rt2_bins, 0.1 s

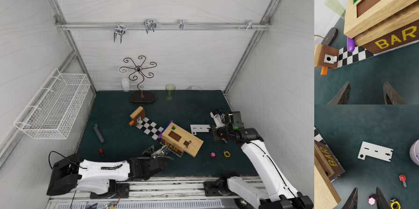R 258 -266 191, 55 15 -82, 25 -97 -1, 27. L 175 62 117, 79 -26 -55, -58 -59 -56, 50. Camera -135 66 887, 64 -2 -76, -2 -100 1

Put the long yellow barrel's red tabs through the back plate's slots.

0 128 128 128 128 128 128 179 127 134 126 121 144 147 121
